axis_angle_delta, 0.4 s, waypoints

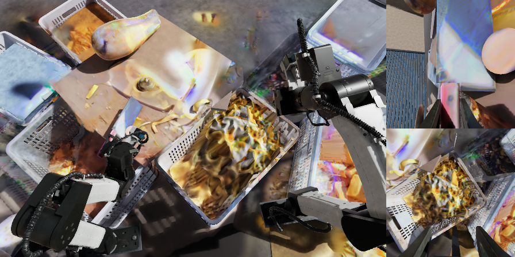R 280 -285 631, 46 2 -89, 3 -100 -1, 54. L 343 271 423, 86 34 -37, -24 -37 -90, 24. Camera -11 2 1227, 39 -3 -92, -16 -99 -3

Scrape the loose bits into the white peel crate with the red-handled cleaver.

right position: 0.0 0.0 0.0; gripper: 5.5
left position: -3.5 -4.2 -0.5; rotation: 0.60 0.33 0.73 8.0; gripper: 0.0
